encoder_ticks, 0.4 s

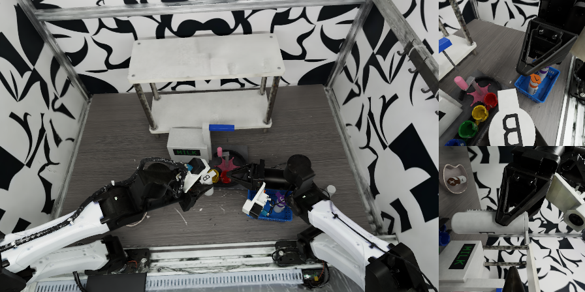R joints 25 50 19 29 -54 -90, 176 -67 259, 17 99 -2, 1 2 100, 0. L joints -62 57 45 -17 1 1, 160 4 248, 41 -78 -47, -89 -46 -1, 30. Camera -144 -34 933, 53 -1 -85, -5 -100 -2
2333,2613,2268,2376,1428,1021,0,1341,2691,2562,1859,2057,2060,30

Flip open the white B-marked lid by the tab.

2485,2688,2295,2435,1607,1028,0,1341,2691,2562,1859,2057,2059,18
